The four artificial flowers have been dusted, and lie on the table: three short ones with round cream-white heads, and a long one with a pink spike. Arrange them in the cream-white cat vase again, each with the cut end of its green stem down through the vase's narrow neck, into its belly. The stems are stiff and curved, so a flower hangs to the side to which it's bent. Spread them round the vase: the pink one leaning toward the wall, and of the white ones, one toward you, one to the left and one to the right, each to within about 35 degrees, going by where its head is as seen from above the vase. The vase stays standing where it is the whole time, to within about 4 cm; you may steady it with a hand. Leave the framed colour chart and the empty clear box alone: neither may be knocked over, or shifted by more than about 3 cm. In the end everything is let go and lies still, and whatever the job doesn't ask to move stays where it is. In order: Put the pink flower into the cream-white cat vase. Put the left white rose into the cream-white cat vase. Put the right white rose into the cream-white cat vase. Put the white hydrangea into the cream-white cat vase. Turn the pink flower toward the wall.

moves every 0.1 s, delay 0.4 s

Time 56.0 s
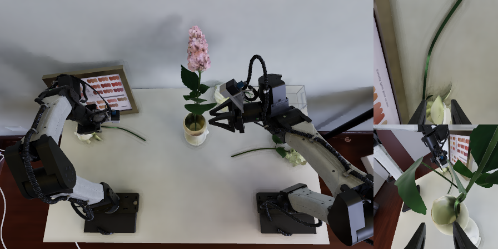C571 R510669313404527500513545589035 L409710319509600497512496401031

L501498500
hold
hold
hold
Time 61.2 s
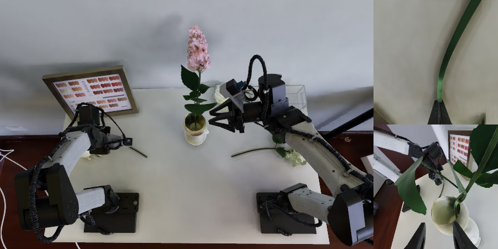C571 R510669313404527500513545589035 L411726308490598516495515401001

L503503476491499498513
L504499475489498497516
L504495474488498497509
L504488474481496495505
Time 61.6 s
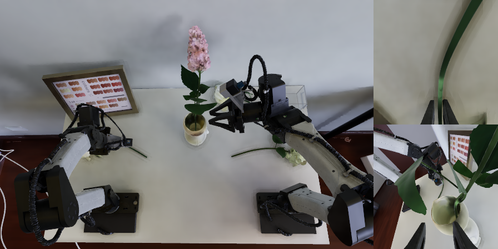C571 R510669313404527500513545589035 L411726308489598517495516401013

L503480477477494493500
L501474488475492492500
L501470494475490491500
L502474491474489490500
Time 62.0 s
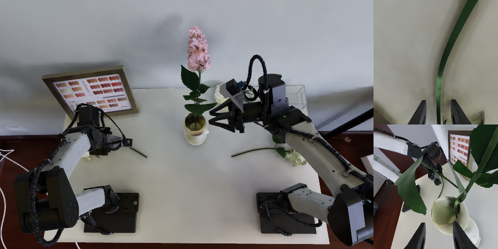C571 R510669313404527500513545589035 L411725307490599513495513401031

L503477487474488490500
L504481485475489490500
L503483485477489491500
L504485484482491492500
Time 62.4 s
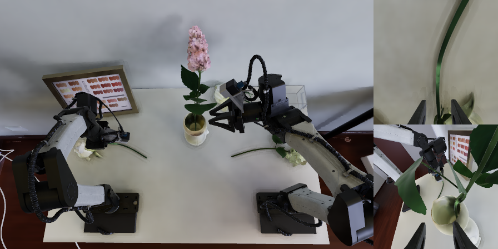C571 R510669313404527500513545589035 L410720308494600493498493400031

L505485483488493494500
L506485483491494495500
L506486486493495496500
L505487489494495496500
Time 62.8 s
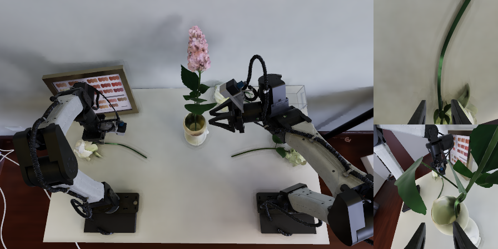C571 R510669313404527500513545589035 L409718310500597474504474403031

L505487490495495496500
L504488491495496497500
L503491491496497498500
L503494492497499498500
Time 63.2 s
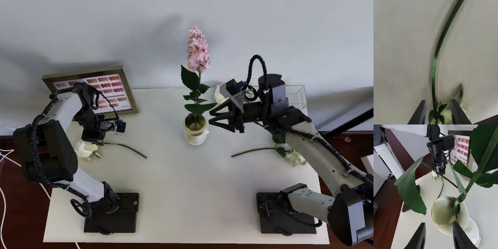C571 R510669313404527500513545589035 L409718308502595470505469405031

L502496494
L500497497
L500498499
hold
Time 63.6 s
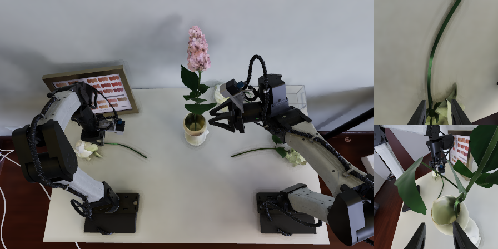C571 R510669313404527500513545589035 L410716307506594467508466406031

hold
hold
hold
hold
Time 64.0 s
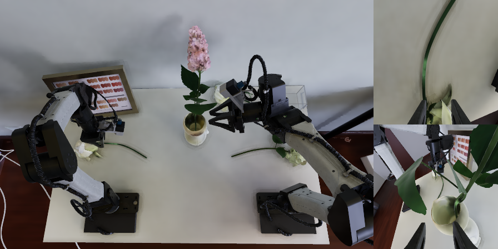C571 R510669313404527500513545589035 L411715305507593465508464407031

hold
hold
hold
L498499506502500499500
L497497511504500497500
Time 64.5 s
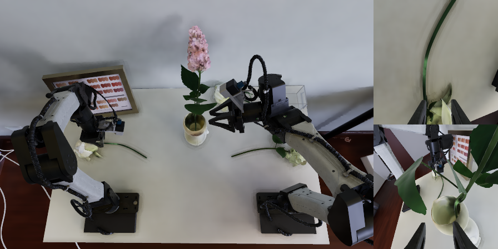C571 R510669313404527500513545589035 L411715305507594466508465407031

L496504514507500496500
L497511516508499495500
L500520511507500497500
L502528505505500498500
L503530500
L502528502
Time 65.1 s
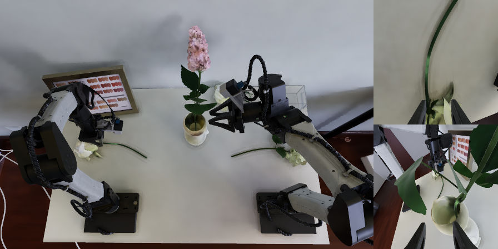C571 R510669313404527500513545589035 L410714306509594467508467406031

L501524505
L501522505
L501518504
L502515503
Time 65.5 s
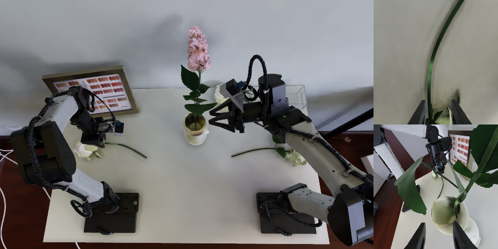C571 R510669313404527500513545589035 L410719306511595471508470405031

L502514502
L502513501
L502513500
L502513501
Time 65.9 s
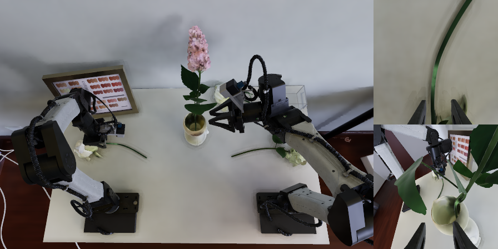C571 R510669313404527500513545589035 L410722307511596474508473404031

L502511500499500499489
L502509501499500499489
L501508500499500500487
L501507500499500500493
